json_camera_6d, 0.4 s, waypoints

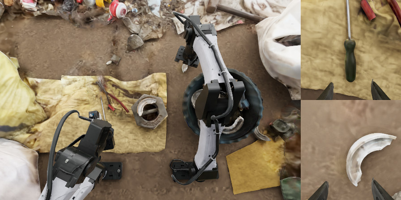R 172 -183 726, 5 15 99, 94 32 -10, 60. L -192 147 608, -7 -7 99, 98 -18 6, 52. Camera 710, 2 -25 -97
{"right": {"position": [0.172, -0.183, 0.726], "rotation": [0.332, -0.935, 0.126, 0.942, 0.322, -0.096], "gripper": 0.060}, "left": {"position": [-0.192, 0.147, 0.608], "rotation": [-0.172, -0.981, -0.084, 0.982, -0.177, 0.058], "gripper": 0.052}}

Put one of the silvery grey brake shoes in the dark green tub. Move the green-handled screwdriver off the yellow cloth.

{"right": {"position": [0.179, -0.188, 0.710], "rotation": [0.350, -0.932, 0.095, 0.935, 0.343, -0.086], "gripper": 0.060}, "left": {"position": [-0.195, 0.145, 0.609], "rotation": [-0.199, -0.975, -0.101, 0.976, -0.206, 0.067], "gripper": 0.052}}
